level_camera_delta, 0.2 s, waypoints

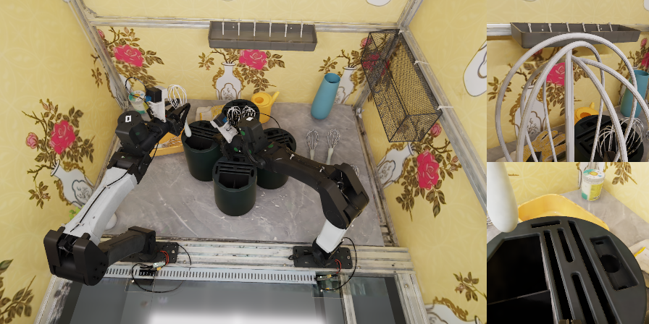R -91 718 549, -78 38 49, 52 -3 85, 1. L -185 568 563, 53 -1 85, 85 -6 -53, 36. Camera 941, 1 85 53, 100 -1 0

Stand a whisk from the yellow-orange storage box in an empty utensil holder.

R504529495491501492501 L503545487509500496464
